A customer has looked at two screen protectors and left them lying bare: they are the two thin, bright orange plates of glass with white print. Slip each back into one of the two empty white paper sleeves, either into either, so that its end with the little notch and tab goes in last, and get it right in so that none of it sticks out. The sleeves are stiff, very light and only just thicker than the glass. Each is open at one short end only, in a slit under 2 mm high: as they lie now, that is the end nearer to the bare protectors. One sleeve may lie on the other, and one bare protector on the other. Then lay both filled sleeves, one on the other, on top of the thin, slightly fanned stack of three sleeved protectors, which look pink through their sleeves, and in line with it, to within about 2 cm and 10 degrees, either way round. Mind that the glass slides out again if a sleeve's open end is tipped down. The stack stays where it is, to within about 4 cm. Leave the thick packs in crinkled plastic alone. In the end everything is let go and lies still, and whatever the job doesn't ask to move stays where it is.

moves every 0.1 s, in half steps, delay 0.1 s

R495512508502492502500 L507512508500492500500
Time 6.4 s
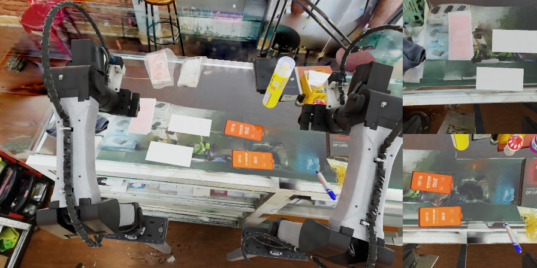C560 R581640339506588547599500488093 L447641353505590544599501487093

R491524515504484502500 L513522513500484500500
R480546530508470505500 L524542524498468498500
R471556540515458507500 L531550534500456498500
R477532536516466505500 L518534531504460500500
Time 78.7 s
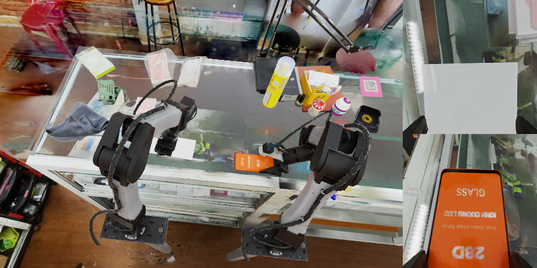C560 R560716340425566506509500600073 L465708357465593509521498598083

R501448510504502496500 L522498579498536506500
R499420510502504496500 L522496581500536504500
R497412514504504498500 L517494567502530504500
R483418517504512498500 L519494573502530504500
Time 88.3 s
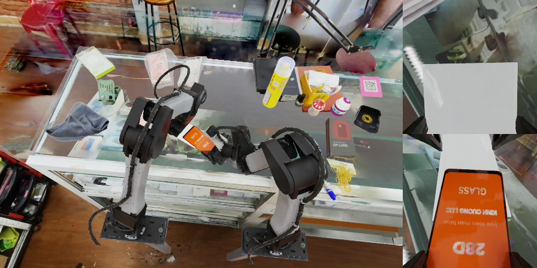C560 R510715358435558549560500580073 L476716383469593520556500583083

R545456463494506500490 L492552471480502499500
R557462456496508500490 L492552471480502499500
R555470460500508502490 L490550471480502501500
R547488461498504502490 L490550471480502501500
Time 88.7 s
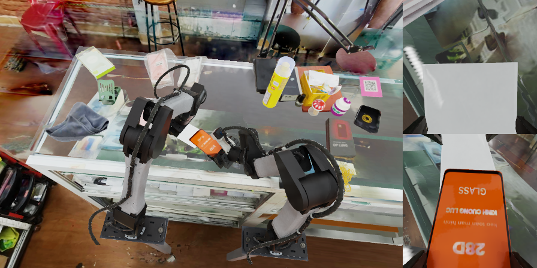C560 R517712352438561550564503577073 L476716383469593520556500583083

R528492472 L490552471480502501500
R521486482504498502490 L492552471480502499500
R517480487506498504490 L490552471480502499500
R519480487506498504490 L490552471480502499500
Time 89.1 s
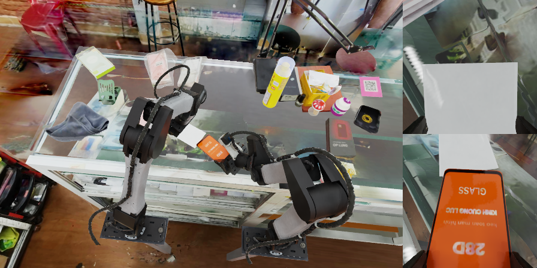C560 R523713347440563549567506574073 L476716383469593520556500583083

R515480489506498504490 L490550471480502501500
R511480491506496504490 L490550471480502501500
R509482491506496502490 L490550471480502501500
R509482491506496502490 L492552471480502499500
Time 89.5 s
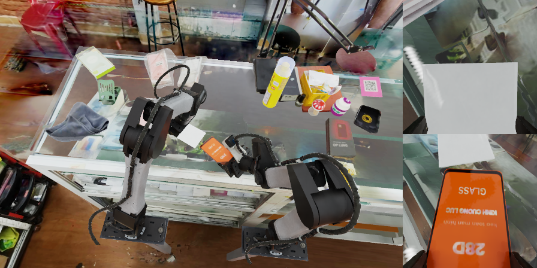C560 R526713345441563550568506573073 L476716383469593520556500583083

R510482493508496501490 L492550471480502499500
R510482493508496503490 L490552471480502499500
R504482498508496503490 L490550471480502501500
R500482500508496503490 L490550471480502501500
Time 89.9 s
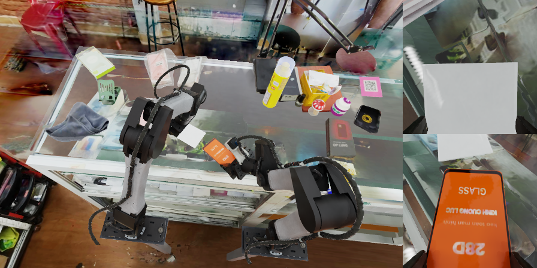C560 R528714343441564550569506572073 L476716383469593520556500583083

R496480502508496503490 L490552471480502501500
R496478504508496503490 L492550471480502499500
R496478506508496503490 L490552471480502499500
R494478506508496503490 L492552471480502499500
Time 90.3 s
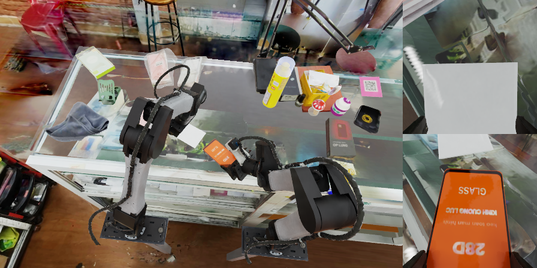C560 R529714342441564550569507572073 L476716383469593520556500583083

R496480506508496503490 L490552471480502501500
R496480506508496503490 L490550471480502501500
R494478506508496503490 L490550471480502501500
R496480506508496503490 L490552471480502499500
R496480506508496503490 L490552471480502499500
R496480506508496503490 L492552471480502499500
R494478506508496503490 L490550471480502501500
R496478506508496503490 L490552471480502501500
R496482506508496501490 L490550471480502501500
R496484504506496502490 L492550471480502499500
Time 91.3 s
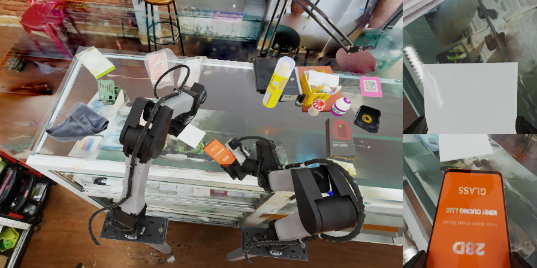C560 R528713342441563550568506573073 L476716383469593520556500583083

R498486504506496502490 L492552471480502499500
R498486504506498502490 L492552471480502499500
R498486506506498502490 L490552471480502501500
R498486506506498502490 L490550471480502501500
R498486506506498502490 L490550471480502501500
R498486506506498502490 L492552471480502499500
R498486506506498502490 L492550471480502499500
R498486506506498502490 L492550471480502499500
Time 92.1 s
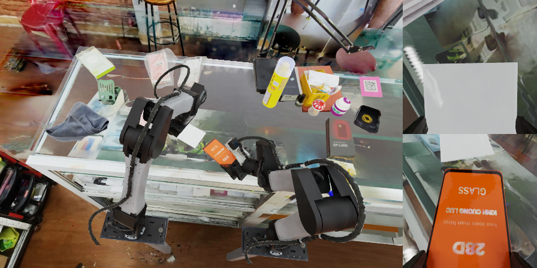C560 R528713342441563550568506573073 L476716383469593520556500583083

R498490504 L490552471480502501500
R498494504 L490552471480502501500
R498496502 L490550471480502501500
R498496502 L490552471480502499500
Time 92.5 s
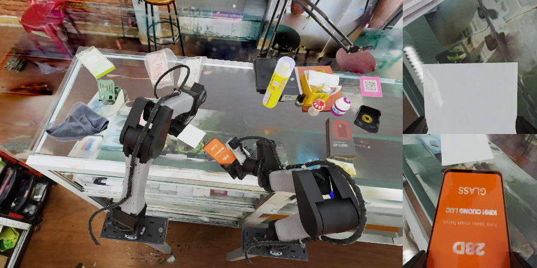C560 R528712343440562551568505574073 L476716383469593520556500583083

R496500504500498500490 L490552471480502499500
R494504506 L492550471480502499500
R493510509498496496490 L490552471480502501500
R491516511498496494490 L490552471480502501500
R491516515497496492490 L490552471480502501500
R487516513497496492490 L490552471480502499500
R487516513497498492490 L492552471480502499500
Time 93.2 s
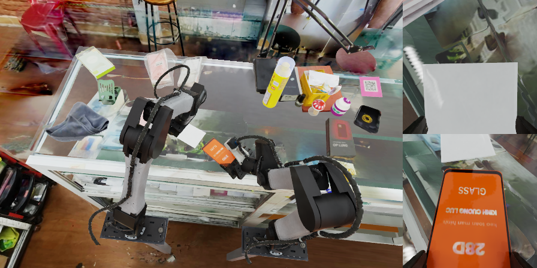C560 R528713343440563549566505575073 L476716383469593520556500583083

R491516513497500492490 L492552471480502499500
R495514510498502494490 L490550471480502501500
R495510512 L490550471480502501500
R497508510 L490552471480502501500
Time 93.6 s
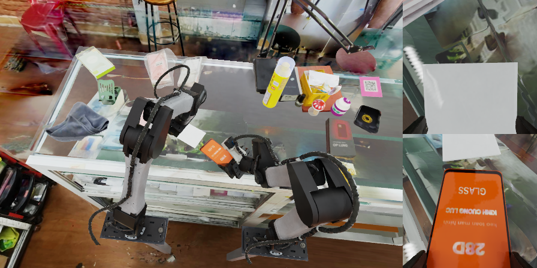C560 R526715344440565547565505576073 L476716383469593520556500583083

R497508510 L490552471480502499500
R499508508 L490552471480502499500
R499508508 L492552471480502499500
R499508508 L490550471480502501500
R501508508 L490550471480502501500
R501508508 L490552471480502499500
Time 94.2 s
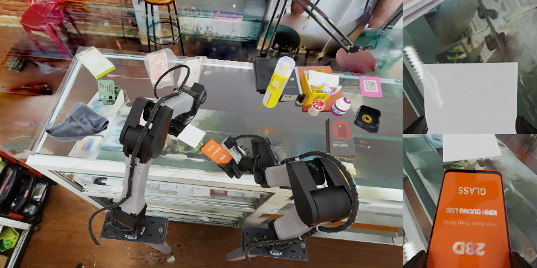C560 R526715344440565547565504576073 L476716383469593520556500583083

R500508506 L490552471480502499500
R500508506 L492552471480502499500
R500508506 L490552471480502501500
R500508504 L490550471480502501500
R502508504 L490550471480502501500
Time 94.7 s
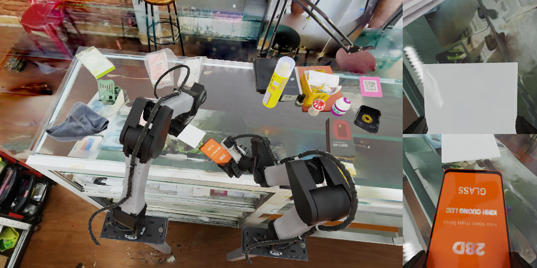C560 R526715345440565548565504576073 L476716383469593520556500583083

R502508504 L492550471480502499500
R502508504 L490552471480502499500
R502506504 L492552471480502499500
R502506504 L490550471480502501500
R502508504 L490550471480502501500
R502508504 L490552471480502501500
R502508504 L490552471480502499500
R502506504 L492552471480502499500
R502508504 L492552471480502499500
R502508502 L490552471480502501500
R502506500 L490550471480502501500
R502506500 L490550471480502501500
R502506500 L490550471480502499500
R498506502 L490552471480502499500
R492506505496502496490 L492552471480502499500
R488506507494502498490 L492552471480502501500
R487506509494502498490 L490550471480502501500
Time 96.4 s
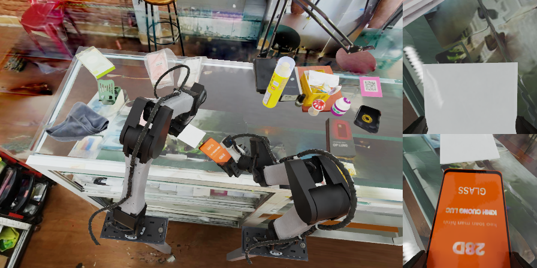C560 R525715346441565548565503576073 L476716383469593520556500583083

R489506509494504498490 L490552471480502501500
R490506507494504498490 L492552471480502499500
R492506505 L490552471480502499500
R496506502 L490552469480502499500
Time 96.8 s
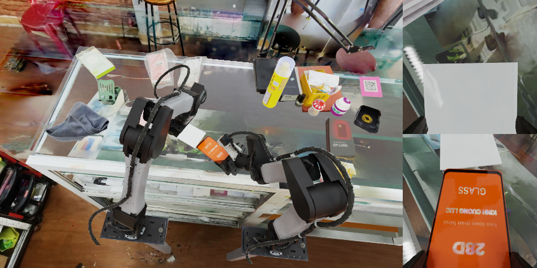C560 R523715347441565548565503576073 L476716383469593520556500583083

R496506502496502498490 L490550471480502501500
R496506504 L490550469480502501500
R496506504498502498490 L492550469480502501500
R496506504 L492552469480502499500
R496506504500500498490 L492552469480502499500
R494506504 L492552469480502499500
R494504504 L492550469480500499500
R496504504500500498490 L492550469480500499500
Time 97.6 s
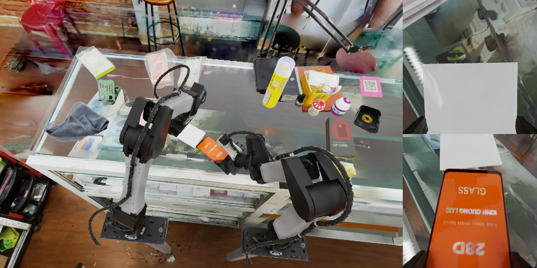C560 R522715347441565548565503576073 L476716384469593521556500583083

R494504504502498498490 L492550469480500499500
R492502505 L492550469480502499500
R490500505504498498490 L492550469480502501500
R488500505506498500490 L492550469480502499500
R486500505506498502490 L492550469480500499500
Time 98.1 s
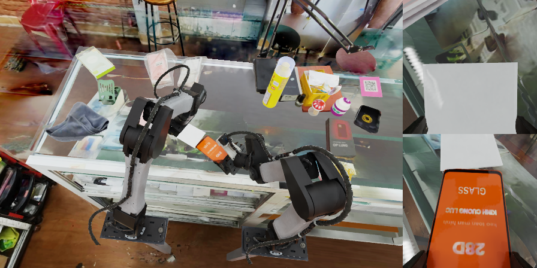C560 R522715348441565548564502577073 L476716384469593521556500583083

R484500505506498502490 L492550469480500499500
R482500505508498503490 L494550466480502499500
R482498503506498504490 L494550466480502499500
R486498501504498504490 L496550466480502499500
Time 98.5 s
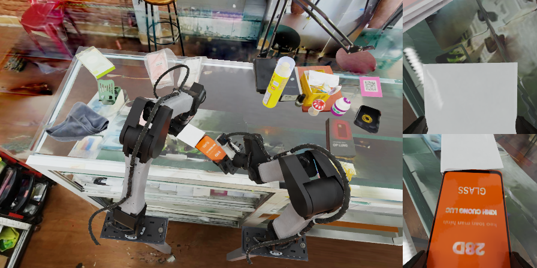C560 R521715348441564549564500577073 L476716384468593521556500583083

R490498501 L496550466480502499500
R492498501 L496550466480502499500
R492498501 L496550466480502499500
R492498499 L496550466480502499500
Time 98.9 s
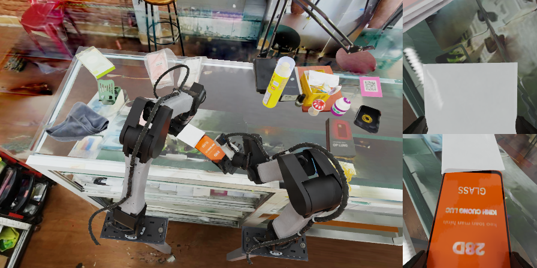C560 R520715349440564549563500577073 L476716384468593521556500583083

R492498499 L496550466480502499500
R492498499 L496550466480502499500
R492498499 L496550466480502499500
R492498499 L496550466480502499500
R494498498 L496550466480502499500
R494496500 L496550466480502499500
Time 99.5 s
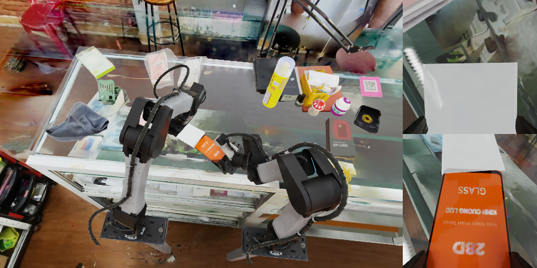C560 R520715349440563549564500577073 L476715384468592521556501583083

R494496500 L496550466480500499500
R496496500 L496550466480500499500
R496496500 L496550466480500499500
R496496500 L496550466480500499500
R496496500 L496550466480500499500
R496496500 L496550466480500499500
R498496500 L496550466480500499500
R498496500 L496550466480500499500
L496550466480500499500
L496550466480502499500
L496550466480500499500
L496550466480500499500
L496550466480502499500
L496550466480502499500
R496496500 L496550466480502499500
R494496500 L496550466480500499500
R490494503 L496550466480502499500
R486492503 L496550466480502499500
R484492507 L496550466480502499500
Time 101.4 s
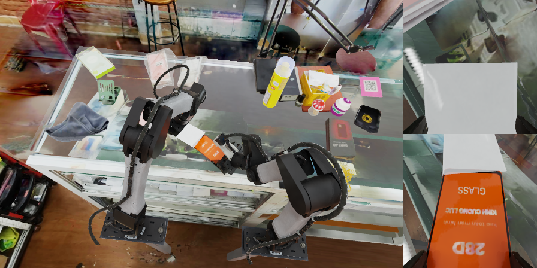C560 R519715348440563549564500577073 L476716384468592521556501583083

R483492509 L496550466480500499500
R479494516504496500490 L496550466480500499500
R476498524504496502490 L496550466480500497500
R472498532504492502490 L497550464480500497500
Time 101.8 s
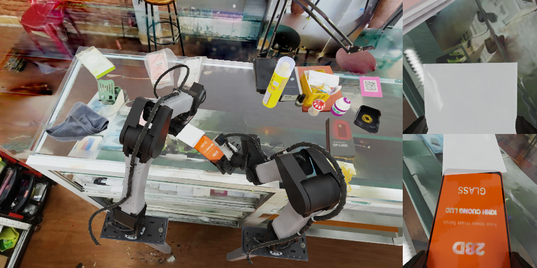C560 R518715349440563549564500577073 L475715384468592521556501583083

R470498534504488502490 L499552462478500498500
R474498532502486502490 L499552462478500498500
R476498530502486500490 L497550462478500498500
R474498530502486500490 L497550462478500498500
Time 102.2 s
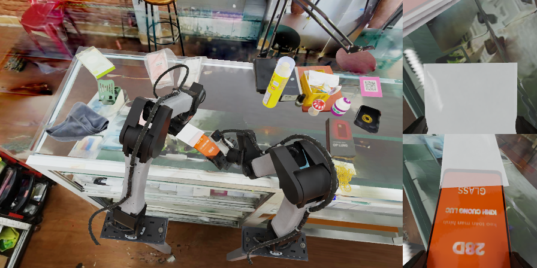C560 R515716353438562548561500579073 L475715384468592521556501583083

R474500530500486498490 L499550462478500498500
R470500528500488498490 L499550462478500498500
R468500528500490498490 L499550462478500498500
R470500526500492498490 L497550462478500498500
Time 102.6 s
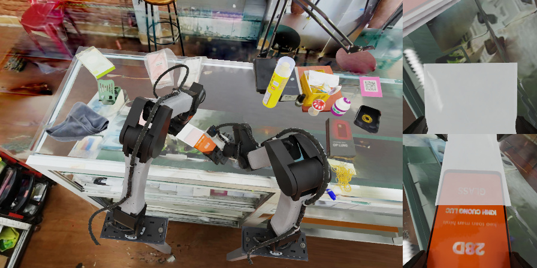C560 R511716358434561544556501583073 L475715384468592521556500583083

R474500524500494498490 L497550462478500498500
R477502522 L499550462478500498500
R485502515 L499550462478500498500
R487502515 L499550462478500498500
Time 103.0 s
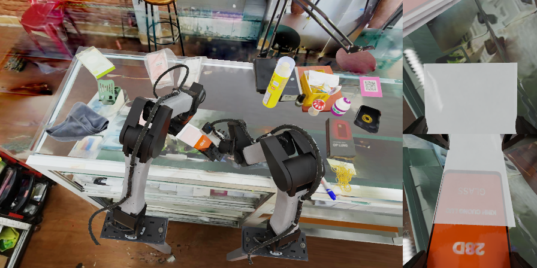C560 R506716361432561542553501585073 L475715384467592521556500583083

R487502515500498496490 L497550462478500498500
R483502517 L499550462478500498500
R487502515 L499550462478500498500
R493502511 L499550462478502498500
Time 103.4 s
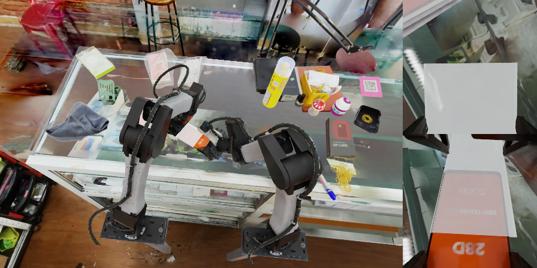C560 R504716362432560541552500585073 L475715384467592521556500583083

R497500508500500496521 L497550462478500498500
R496500506500500496521 L497550462478500498500
R498498506500500496515 L497550462478500498500
R502498506 L499550462478502498500
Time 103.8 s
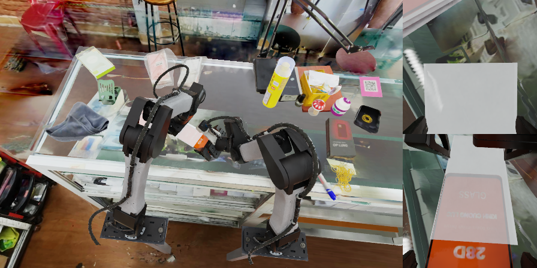C560 R503715363431560541551500586092 L475715384467592521556500583083

R504498506 L499550462478502498500
R506498506 L499550462478502498500
R506500504 L499550462478500498500
R506500504 L497550462478500498500
R506500504 L497550462478500498500
R506500504 L497550462478500498500
R506500504 L499550462478502498500
R506500504 L499550462478502498500
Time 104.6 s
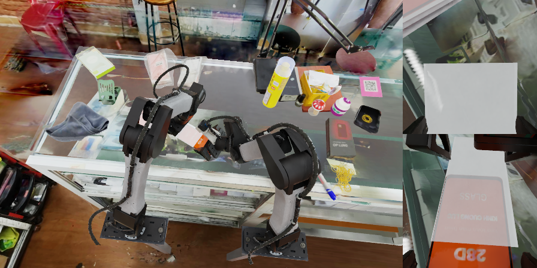C560 R503715363431560541551500586092 L475715384467592521556500583083

R506500504 L499550462478500498500
R506498504 L499550462478500498500
R506498504 L497550462478500498500
R504496506 L497550462478500498500
